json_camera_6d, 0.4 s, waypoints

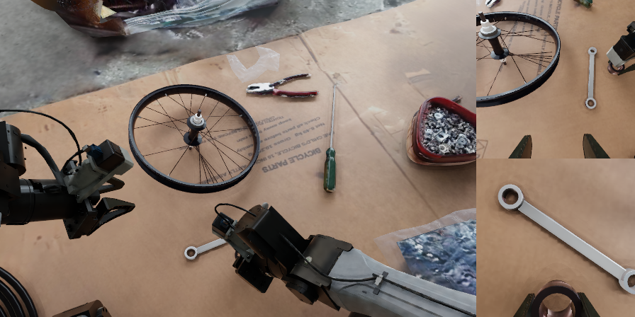R 13 197 644, -41 22 89, 54 -72 43, 37. L -194 64 534, 59 6 80, 51 74 -43, 46. Camera 697, 1 -50 -87
{"right": {"position": [0.013, 0.197, 0.644], "rotation": [-0.735, -0.655, -0.178, 0.541, -0.723, 0.430], "gripper": 0.037}, "left": {"position": [-0.194, 0.064, 0.534], "rotation": [0.622, -0.668, -0.410, 0.511, 0.742, -0.434], "gripper": 0.046}}

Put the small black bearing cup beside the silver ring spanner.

{"right": {"position": [0.005, 0.206, 0.651], "rotation": [-0.723, -0.666, -0.184, 0.556, -0.719, 0.417], "gripper": 0.000}, "left": {"position": [-0.194, 0.064, 0.534], "rotation": [0.622, -0.668, -0.409, 0.511, 0.742, -0.434], "gripper": 0.046}}
